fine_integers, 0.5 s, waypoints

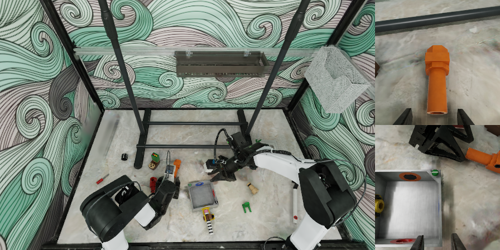R 276 -41 87, -12 69 -71, 98 17 0, 25. L 298 133 26, 84 -20 -50, -23 -97 0, 45. Camera -52 74 844, 63 -1 -78, -1 -100 1
27603,-4080,8735,-15846,-18938,-6537,2519,29762,13299,2592,26052,-3051,15040,4514

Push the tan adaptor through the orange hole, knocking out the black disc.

27602,-4080,8737,-15846,-18946,-6532,2506,31269,12813,1753,25905,-3096,14996,4453
